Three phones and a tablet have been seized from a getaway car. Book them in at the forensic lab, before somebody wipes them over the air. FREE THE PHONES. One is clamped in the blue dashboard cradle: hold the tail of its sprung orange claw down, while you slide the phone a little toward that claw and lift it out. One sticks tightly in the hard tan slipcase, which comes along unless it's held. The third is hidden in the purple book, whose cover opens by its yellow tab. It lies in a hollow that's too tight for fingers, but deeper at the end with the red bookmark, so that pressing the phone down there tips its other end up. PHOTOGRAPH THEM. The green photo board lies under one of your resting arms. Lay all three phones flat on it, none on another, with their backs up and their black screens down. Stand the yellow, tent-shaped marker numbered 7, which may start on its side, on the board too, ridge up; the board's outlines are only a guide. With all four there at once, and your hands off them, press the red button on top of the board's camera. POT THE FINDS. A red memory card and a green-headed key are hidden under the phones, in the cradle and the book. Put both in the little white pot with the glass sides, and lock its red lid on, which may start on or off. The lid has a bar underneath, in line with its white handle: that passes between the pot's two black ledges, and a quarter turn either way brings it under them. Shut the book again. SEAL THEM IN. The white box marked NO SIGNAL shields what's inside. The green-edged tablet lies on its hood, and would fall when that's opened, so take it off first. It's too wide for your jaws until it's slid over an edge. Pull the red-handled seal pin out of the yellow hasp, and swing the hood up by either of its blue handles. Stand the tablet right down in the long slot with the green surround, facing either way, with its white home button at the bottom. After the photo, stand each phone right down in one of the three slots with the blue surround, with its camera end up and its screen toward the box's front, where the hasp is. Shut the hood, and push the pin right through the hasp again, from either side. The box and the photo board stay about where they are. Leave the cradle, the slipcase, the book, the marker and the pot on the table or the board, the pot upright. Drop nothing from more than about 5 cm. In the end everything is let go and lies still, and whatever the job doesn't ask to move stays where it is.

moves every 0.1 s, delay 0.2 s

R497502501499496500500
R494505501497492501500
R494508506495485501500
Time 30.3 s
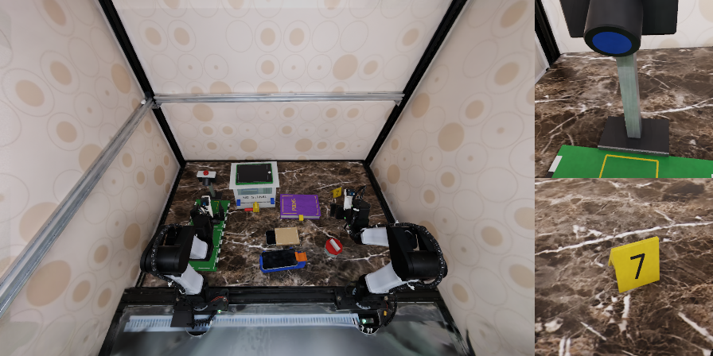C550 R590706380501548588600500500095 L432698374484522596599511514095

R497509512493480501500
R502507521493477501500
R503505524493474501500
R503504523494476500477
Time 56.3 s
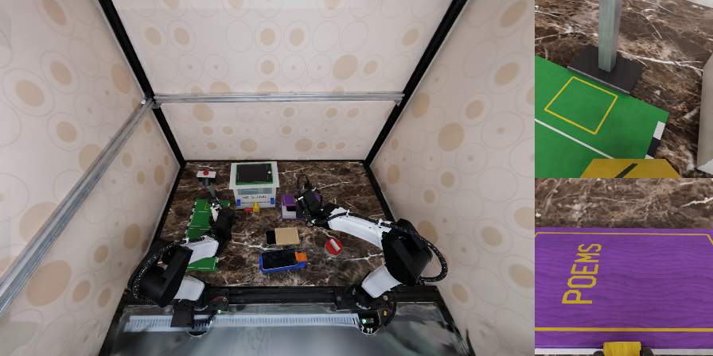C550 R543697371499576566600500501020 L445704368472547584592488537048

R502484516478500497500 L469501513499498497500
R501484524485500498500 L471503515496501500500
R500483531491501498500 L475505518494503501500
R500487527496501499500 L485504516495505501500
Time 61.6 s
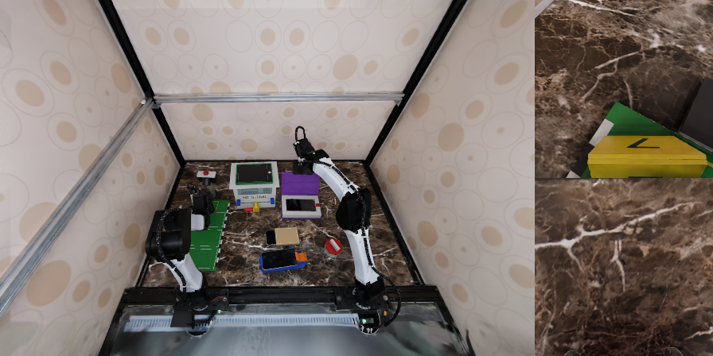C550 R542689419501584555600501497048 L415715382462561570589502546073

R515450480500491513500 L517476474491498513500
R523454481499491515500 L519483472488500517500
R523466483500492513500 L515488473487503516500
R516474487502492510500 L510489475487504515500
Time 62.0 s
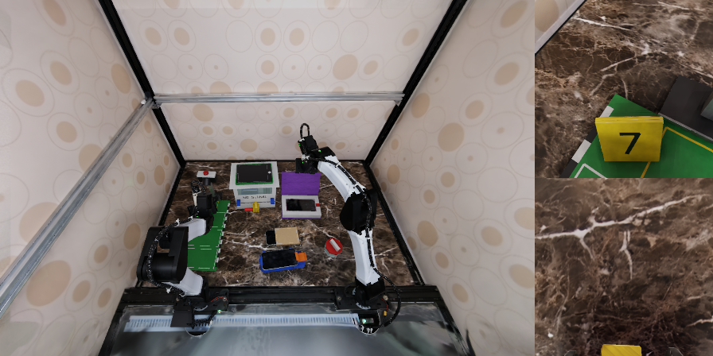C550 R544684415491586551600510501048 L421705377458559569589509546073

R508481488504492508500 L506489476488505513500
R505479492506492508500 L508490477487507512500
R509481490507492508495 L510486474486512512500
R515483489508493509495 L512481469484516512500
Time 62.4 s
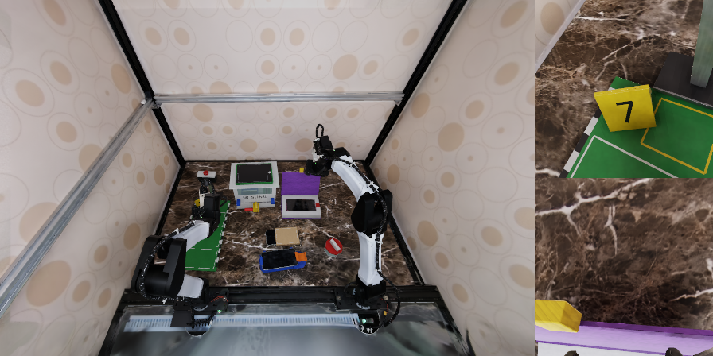C550 R552686410482588543598519501048 L426701371455560566589524539073

R520489486508494509495 L515477469484519511495
R519492487508493509495 L518478470484521509495
R514495488509492509495 L524483476484523507495
R511498489509492509495 L528484481485523505495
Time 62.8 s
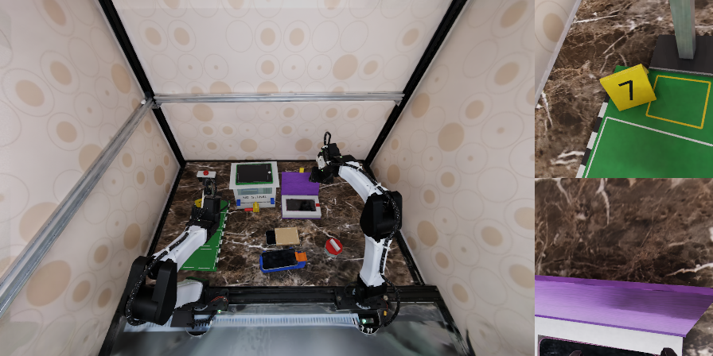C550 R558692402475589538596527502041 L429695363458562566590536523071

R510500488509492508495 L535487486487524504495
R510501488510492507495 L539489489488524503495
R509500489509493506495 L543492494490523502495
R508499491509494505495 L545493497491522501495
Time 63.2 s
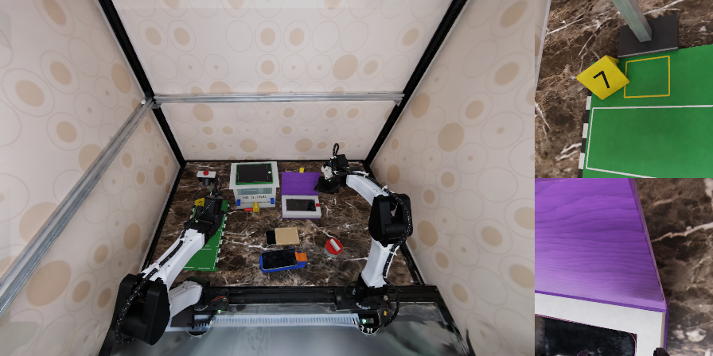C550 R564702394467588534594534503034 L437691359469568567590543498064

R505492497509495504495 L547497501492521501495
R504487500508496502495 L548501503492520501495
R501480504509496501495 L548504504493519500495
R500477506509496501495 L548503505494517500495
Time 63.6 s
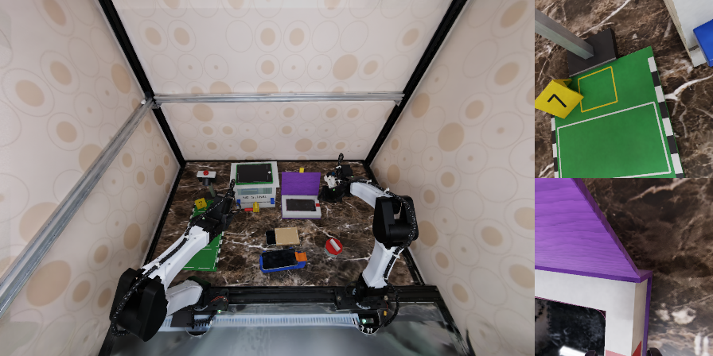C550 R567710388463587531592538503027 L450691359483573566587543475056

R500477505509496500495 L548503507495516499495
R500478505508496500495 L549502509496516498495
R500478505508497500495 L548502510497515498495
R500478505508497500495 L549502511498515498495
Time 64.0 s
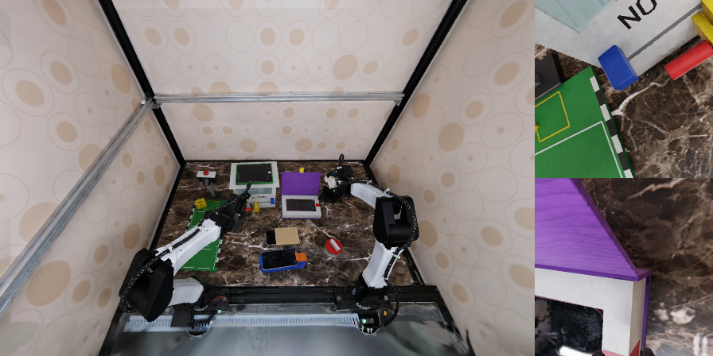C550 R567710388462587531592539504020 L464696360493578562580542457049

R500481505507497500495 L550502511498514498495
R500488504505498500495 L549503511498514498495
R500497502502499500495 L549504512498514497495
R500501501500500500495 L549505512498513497495
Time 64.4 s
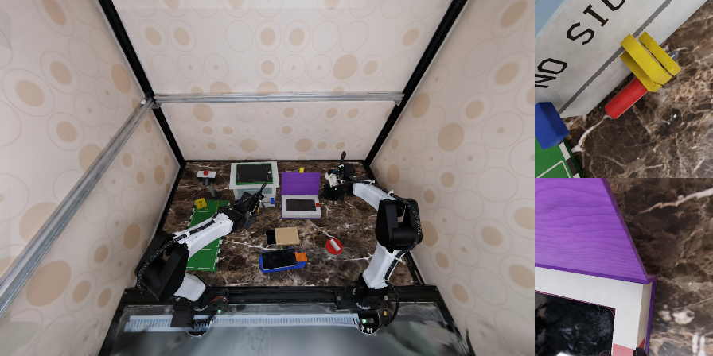C550 R567705389461585536592538509013 L477700363501581558573540444042

R500501501500500500495 L549505511498513497495
R500501500499500500495 L550505511498513498495
L548505510499513498495
L545505509499512498495
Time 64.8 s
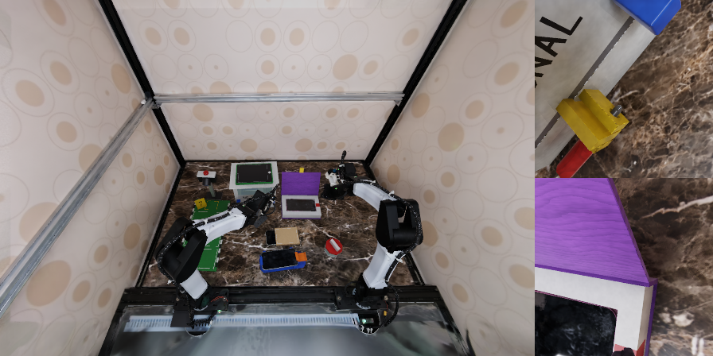C550 R567704389461585537592538510001 L490705366508583555565537434035

L535502506499509498495
L531500506499508498495
R500501500500500500508 L528498505499507498495
L526498505499506498495
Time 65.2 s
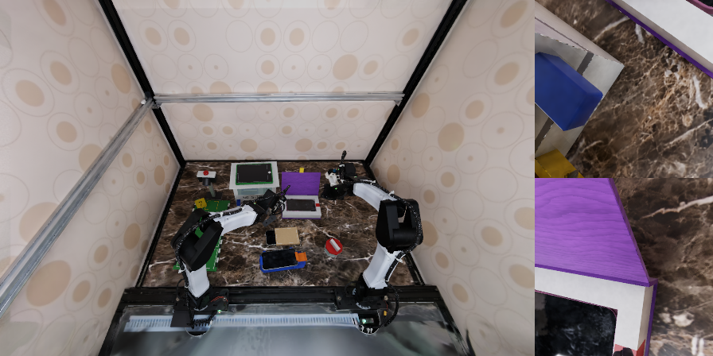C550 R567704389461585537592538510000 L500710369513585552559535427028

L524499503499506499495
L521498502499505499495
L519498501499505499495
L518497501499504499495
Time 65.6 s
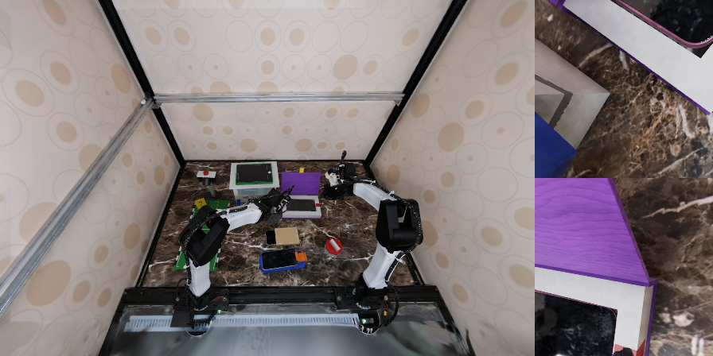C550 R567704389461585537592538510000 L505711371515585550556535425021

L518497501499504499495
L517497501500504499495
L514497500500503499495
L512496499500503499495
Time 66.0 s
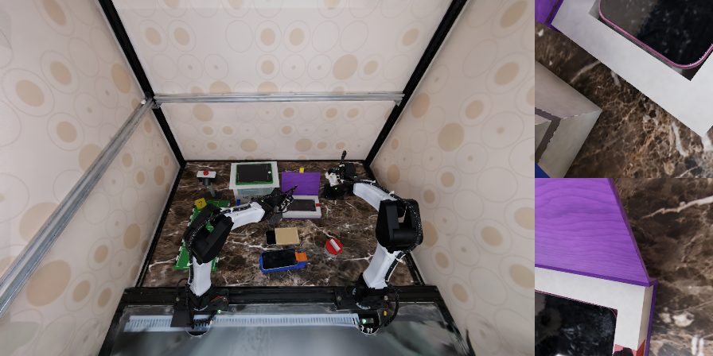C550 R567704389461585537592538510000 L508712372517585550554534423014

L511495499500502499495
L511494499500502499495
L511494499
L510494500
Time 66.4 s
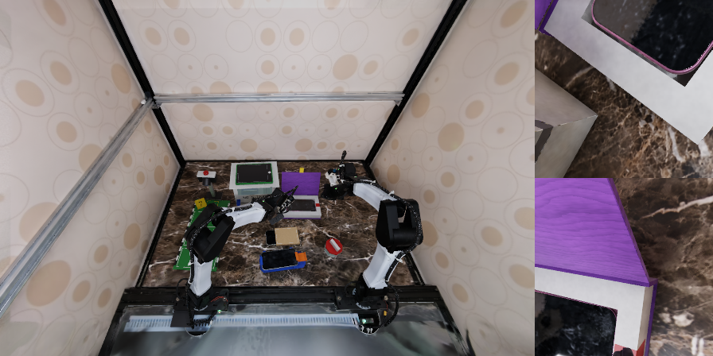C550 R567704389461585537592538510000 L509713372517585550553535423002

L507496499
L503499498
L500502497
L499502497
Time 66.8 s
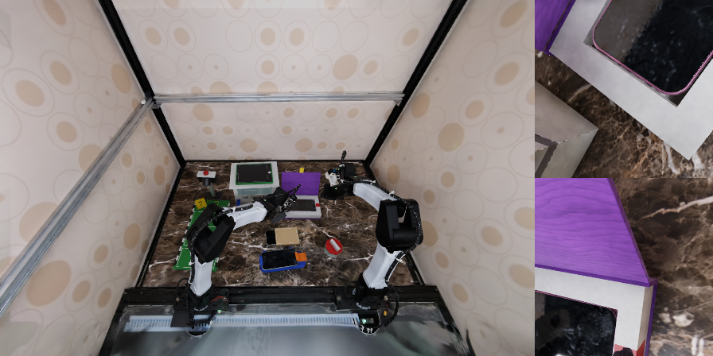C550 R567704389461585537592538510000 L512711373519584551553535422000

L499501498
hold
hold
hold
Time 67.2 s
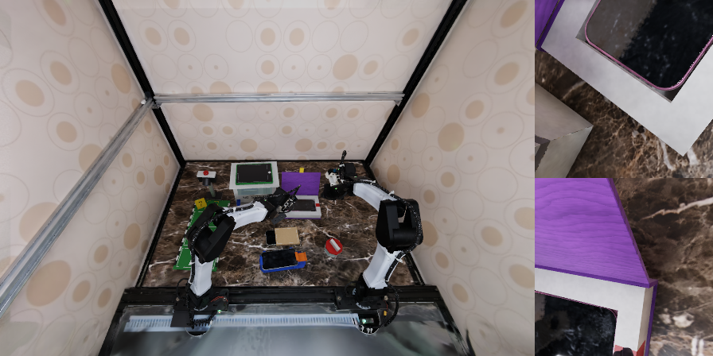C550 R567704390461584537592538510000 L512712372518585549552534422000

hold
L501500502
L503500503501500498500
L504505505
L505509507502499498500
L506515507
L506518507502499499500
L507515503502498500500
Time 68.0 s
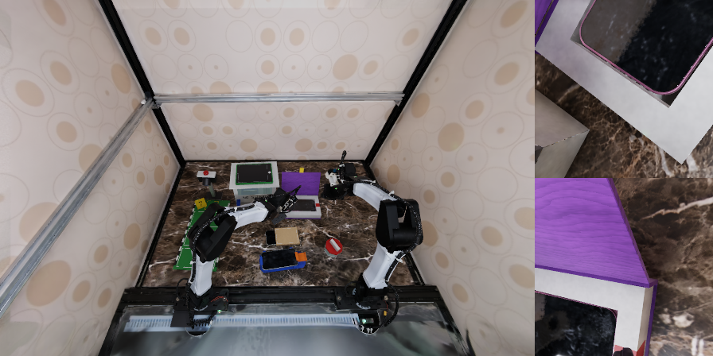C550 R567704390461584537592538510000 L513714372519585549552534421000

L509512500501498500500
L512506498
L514501498
L515498499502497500500
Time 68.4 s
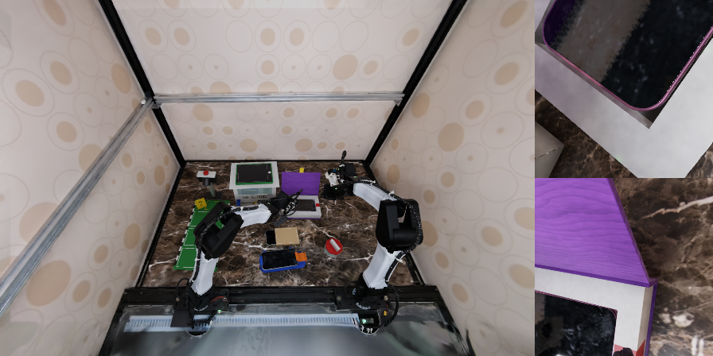C550 R567704389461585537592538510000 L515719372518586548551533421000

L518497499
L523497498502499498500
L527496497503500496500
L530494497503500495500
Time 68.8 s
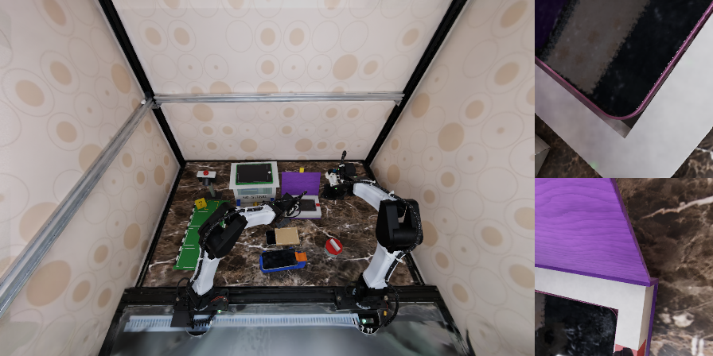C550 R567704389461585537592538510000 L516720370513587548552535422000

L532492499503500493500
L533491500503501493500
L531491501504501492500
L521494500503500495500
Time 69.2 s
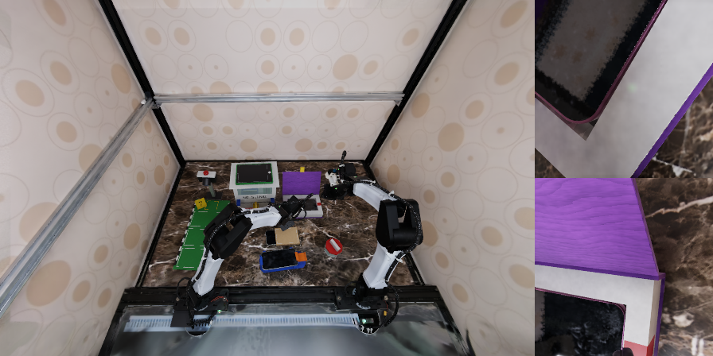C550 R567704389461585537592538510000 L522721368512587547551535422000

L511500500501498498500
L508502501
L507502500
L504502499
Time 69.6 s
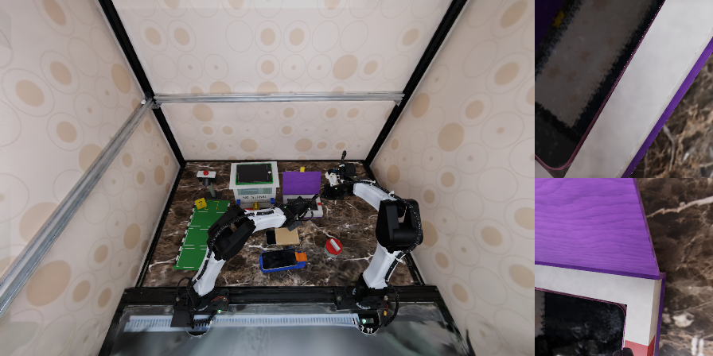C550 R567704389461585537592538510000 L530719367518585549551534421000

L503502499501499500500
L502502500
L501502501
L500502502
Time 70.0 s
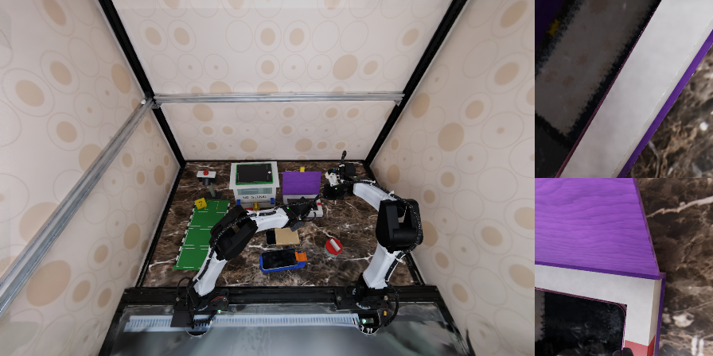C550 R567704389461585537592538510000 L533718367519585549552534421000

L499501503
L499500503
L499500503
L499500503
L498501502
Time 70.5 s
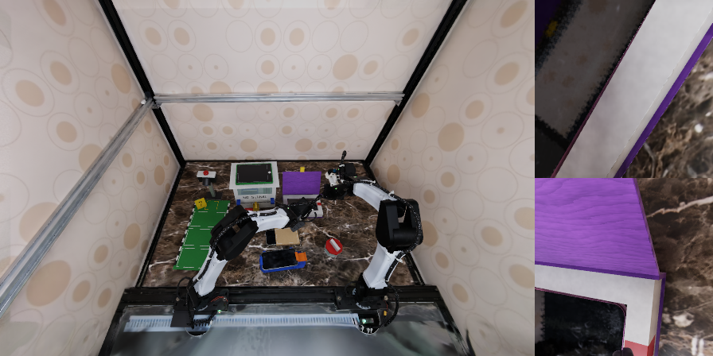C550 R567704389461585537592538510000 L533719366519585549552534421000

hold
hold
hold
hold
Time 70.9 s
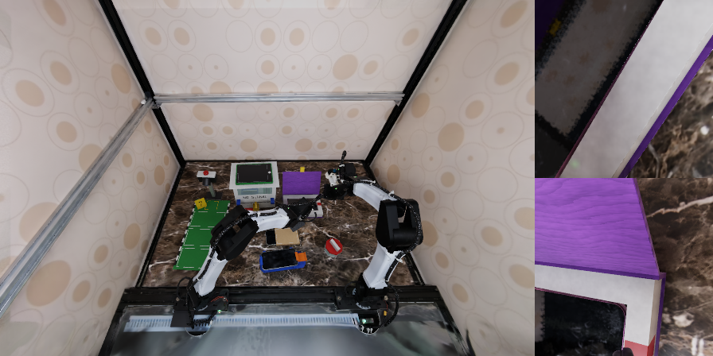C550 R567704389461585537592538510000 L533719367518585550552534422000

hold
L500500499
L499499498499500500500
L500493496499500498500
L502486494498500496500
L502470497499500488500
L502455499500500480500
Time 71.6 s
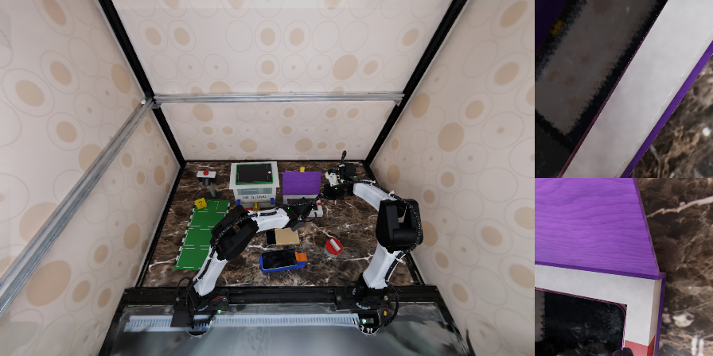C550 R567704389461585537592538510000 L533719367518585550553534423000

L500449501501500477500
L499450506503500476500
L498458508504500477500
L496468506503500479500
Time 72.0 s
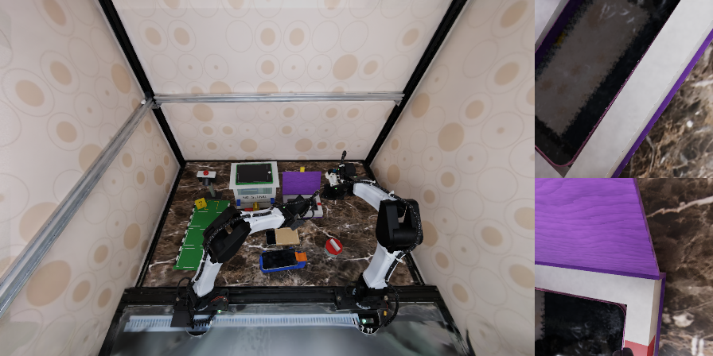C550 R567704389461585537592538510000 L533711366529582550557527423000

L490474506504500476500
L485474508506500472500
L480481509507499471500
L483485511508499471500
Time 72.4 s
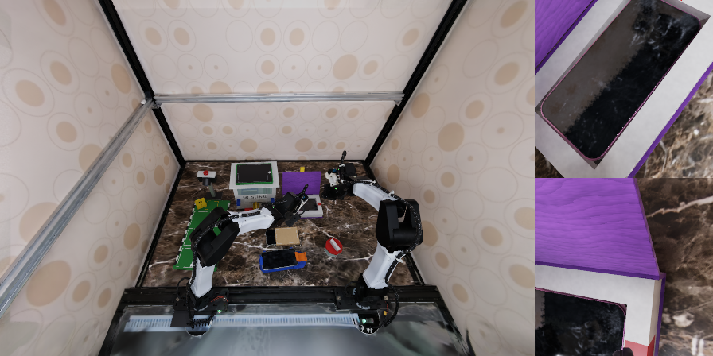C550 R567704389461585537592538510000 L529706368541575552563518425000

L488494510507500474500
L489502509506501478500
L492506510504501484500
L494514510502501490500
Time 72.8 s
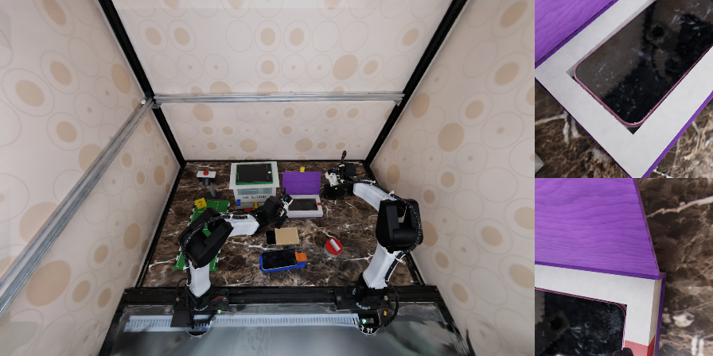C550 R567704389461585537592538510000 L520711369551565557570507429000

L499517509500501495500
L500516508499501498500
L505509506
L510502507
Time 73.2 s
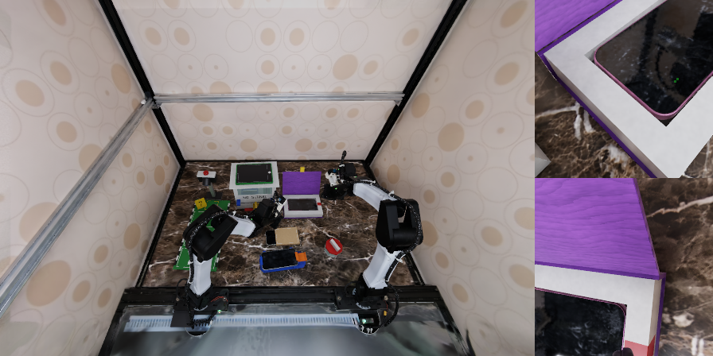C550 R567704389461585537592538510000 L517717372554561558572502431000

L517494508502501497500
L522489507503501496500
L523489504503501497500
L524492500502501498500
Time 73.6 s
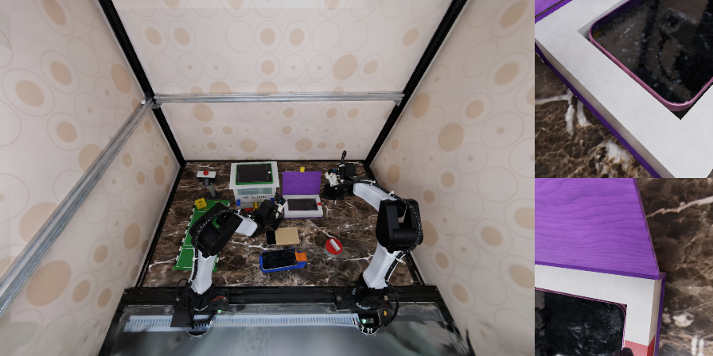C550 R567704389461585537592538510000 L518722373553563557572501431000

L523494499
L528493498501503497500
L533490496501505496500
L536489495501506495500
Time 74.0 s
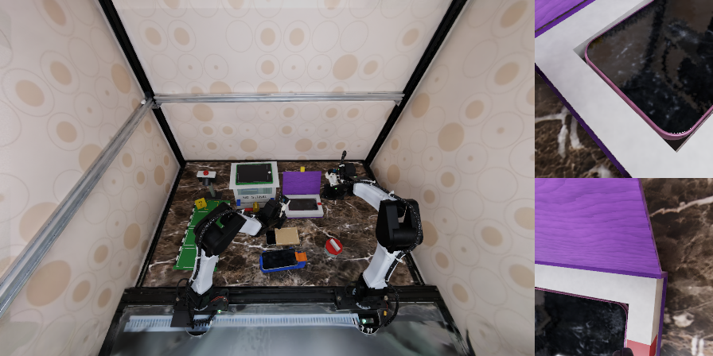C550 R567704389461585537592538510000 L521722375549564559575504434000

L536488494501506495500
L535488494501506494500
L530489494501506494500
L528488494501506494500
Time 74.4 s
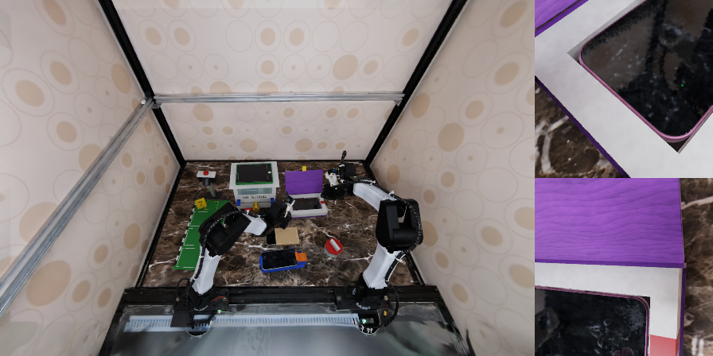C550 R567704389461585537592538510000 L526722375548564560575504434000

L527488494501506494500
L528488494501506495500
L528488494502507494500
L528487494502507494500
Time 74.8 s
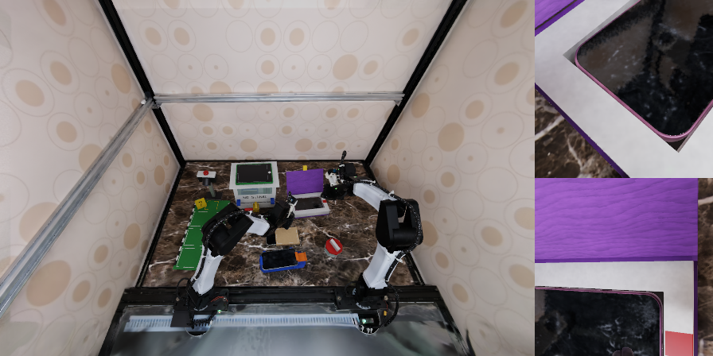C550 R567704389461585537592538510000 L529722374548564560576504435000

L528487495502507494500
L526487495501507494500
L525487495501507494500
L522487495501507494500
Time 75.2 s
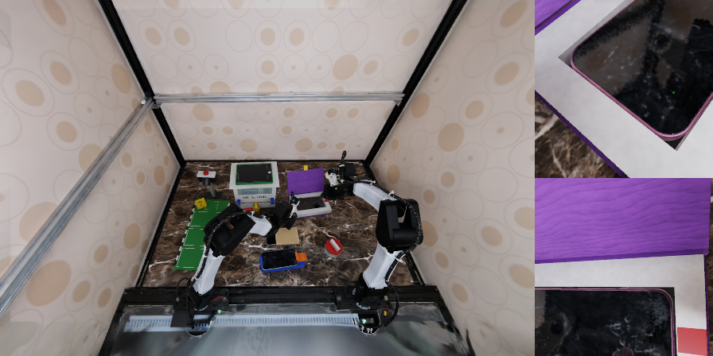C550 R567704389461585537592538510000 L532722374548564560576504435000

L521487495502507494500
L521487495502507494500
L521487495502507494500
L520487495502507494500
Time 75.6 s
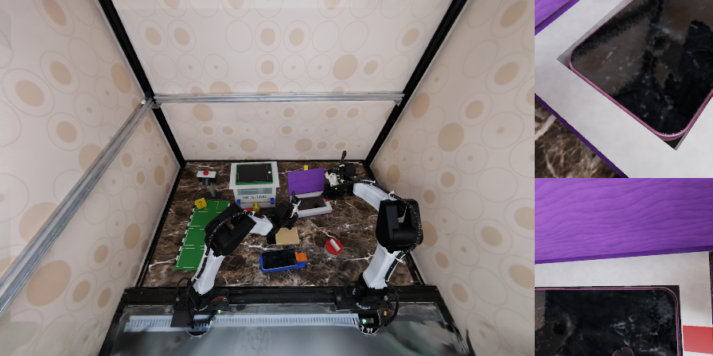C550 R567704389461585537592538510000 L532722374549564560575504434000

L516488496502506494500
L510490499502504495500
L505492502502502497500
L502493503
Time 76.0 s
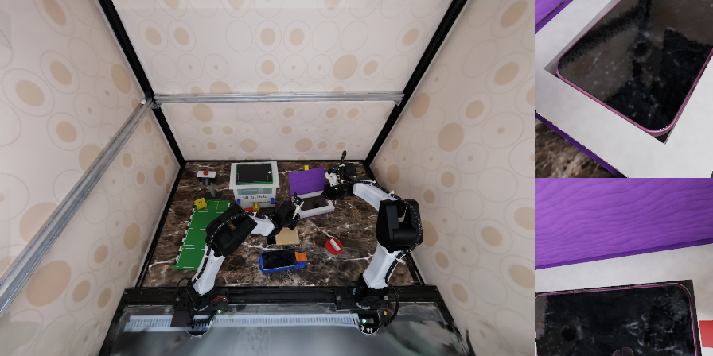C550 R567704389461585537592538510000 L537721372554562557572501431000

L500494504
L499495504
L499496504
L499496504
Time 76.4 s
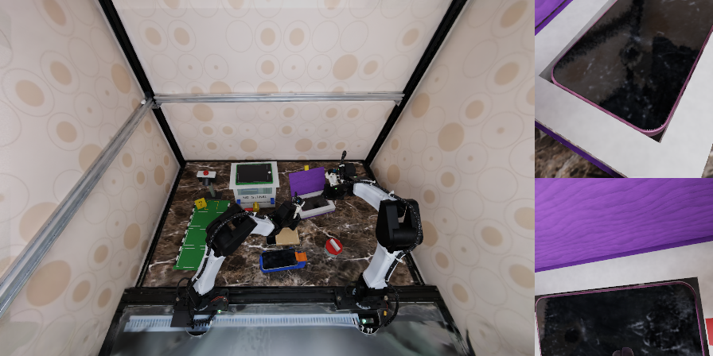C550 R567704389461585537592538510000 L538720372556561556571500429000

L499496504
L499496504
L498497504
L498497503
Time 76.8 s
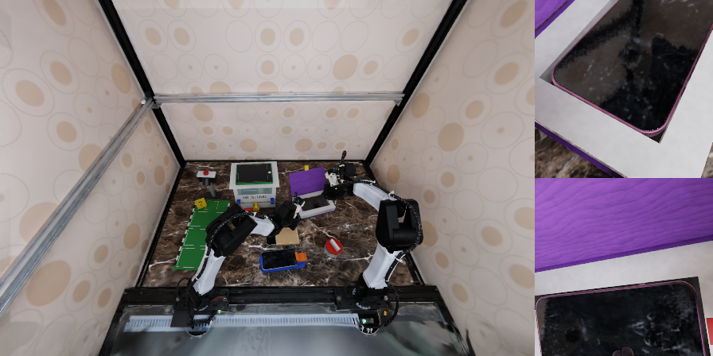C550 R567704389461585537592538510000 L538720372556561556570500429000

L498498503
L498498503
L498498503
L498499502
L498500501
L498500500
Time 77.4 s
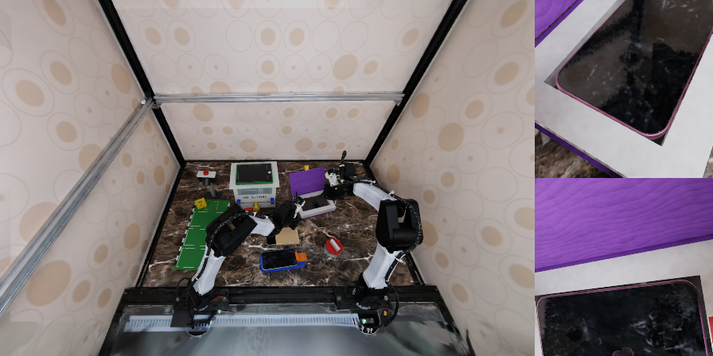C550 R567704389461585537592538510000 L538719373556560557571500429000

hold
L498500500
L498500500
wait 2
R500498504502500502500 L498500499
R501496507504499504500 L497501499
R507496510506499506500 L494499497498500502500
R512497511508500507500 L491498495497500503500
R513500509506500506500 L490494490494503506500
R511501507505500505500 L488493486492505509500
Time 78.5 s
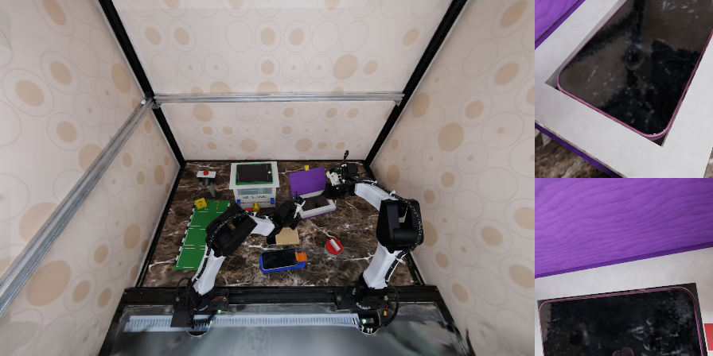C550 R569704391458582539591541511000 L538719373556560557571501429000

R505500505504499503500 L491497485488509513500
R501500502502499501500 L494503483485512517500
L499507486483517520500
R498499501 L500510486482521521500
